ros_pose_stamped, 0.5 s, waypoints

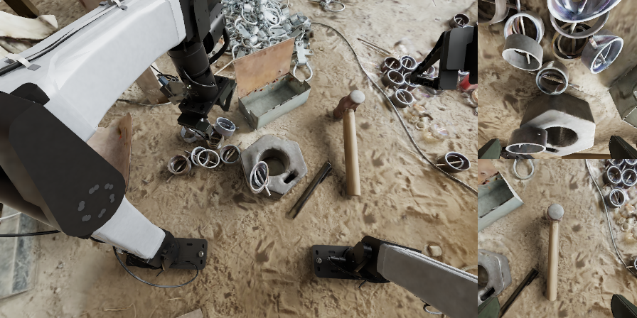R 280 -271 307, 49 1 -87, 2 -100 1, 92. L 294 110 156, -11 -13 -99, 92 -38 -5, 91. Camera 38 26 542, 38 6 -92, 5 -100 -4
right_pose: {position: {x: 0.2800, y: -0.2715, z: 0.3071}, orientation: {x: -0.968, y: -0.012, z: -0.251, w: 0.000}}
right_gripper: {position: 0.0922}
left_pose: {position: {x: 0.2937, y: 0.1095, z: 0.1556}, orientation: {x: 0.828, y: 0.555, z: -0.081, w: 0.024}}
left_gripper: {position: 0.0911}

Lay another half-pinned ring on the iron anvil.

right_pose: {position: {x: 0.2800, y: -0.2714, z: 0.3072}, orientation: {x: -0.968, y: -0.012, z: -0.251, w: 0.000}}
left_pose: {position: {x: 0.3472, y: 0.1619, z: 0.1557}, orientation: {x: 0.836, y: 0.545, z: 0.028, w: -0.061}}
left_gripper: {position: 0.0915}
